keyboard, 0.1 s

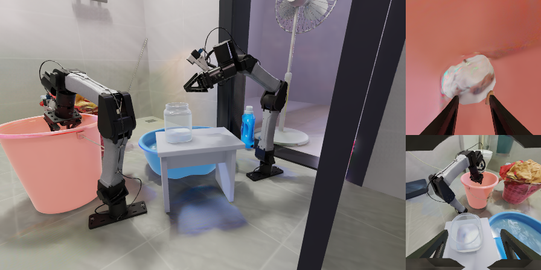R -59 78 789, -92 37 -13, -14 0 99, 92. L -555 245 757, -44 86 24, 49 1 87, 52. Camera 533, 0 32 95, 100 0 0

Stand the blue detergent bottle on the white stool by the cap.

R> d6 f4 w8 e1 L> r14 i1 j1
